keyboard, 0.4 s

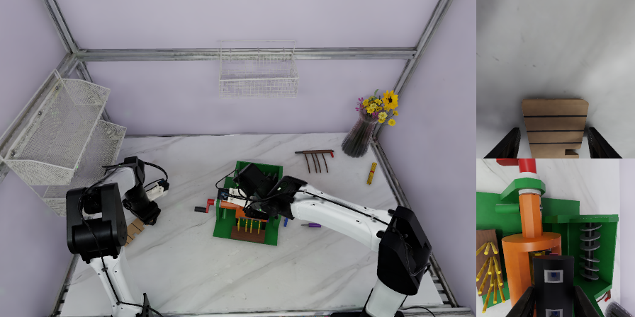R 48 725 442, -16 82 54, 16 -52 84, 35. L -316 865 456, -3 100 0, 80 2 -60, 68. Camera 878, 0 77 64, 100 0 0

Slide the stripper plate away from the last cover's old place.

R> d2 r2 w10 k13 j2 x35
